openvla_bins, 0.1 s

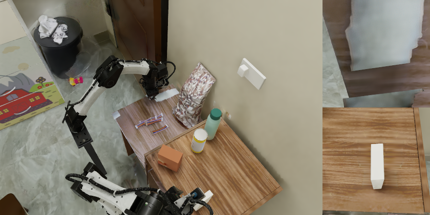R 93 327 840, 59 5 80, 55 70 -45, 93. L -65 -73 1519, -3 55 83, 42 76 -49, 49. Camera 1285, 0 -54 -84

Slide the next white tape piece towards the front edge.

128 128 128 128 128 128 255 129 128 128 128 128 128 115
